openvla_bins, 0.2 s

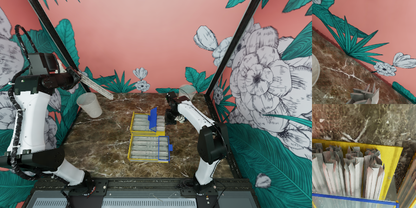R 71 122 780, -26 55 79, -2 82 -57, 26. L -405 -142 609, -1 -32 95, 76 -62 -20, 9. Camera 799, 1 -64 -77

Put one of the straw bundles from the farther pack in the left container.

126 130 134 126 129 128 71 112 122 124 137 117 141 13
